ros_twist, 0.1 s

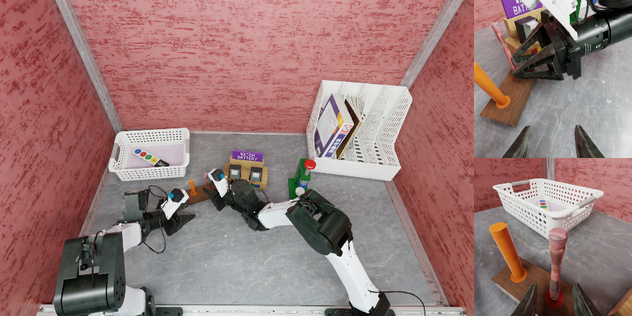R 419 152 62, 62 74 -27, 77 -63 2, 40. L 308 217 80, 51 -74 -45, -82 -57 0, 45. Camera -128 71 884, 64 -2 -77, 0 -100 2

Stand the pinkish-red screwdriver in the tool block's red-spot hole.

right_twist: {linear: {x: 0.001, y: 0.000, z: 0.008}, angular: {x: 0.00, y: 0.00, z: 0.00}}
right_gripper: {position: 0.040}
left_twist: {linear: {x: 0.000, y: 0.000, z: 0.000}, angular: {x: 0.00, y: 0.00, z: 0.00}}
left_gripper: {position: 0.045}
